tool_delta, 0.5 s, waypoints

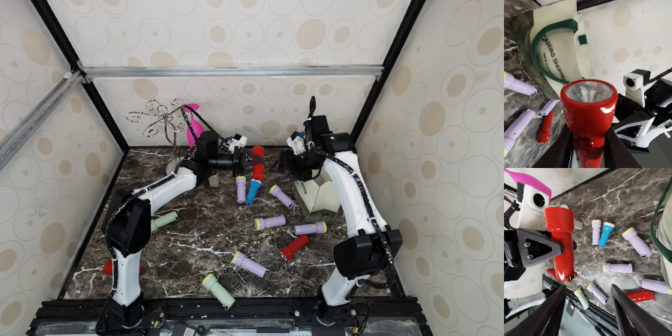R 98 589 475, -55 79 28, 83 55 7, 62. L 29 607 528, 99 13 5, 14 -98 -13, 35. Camera 878, 1 77 64, 100 -1 0

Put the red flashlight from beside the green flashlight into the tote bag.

R494458535519502501500 L501506500498500502485
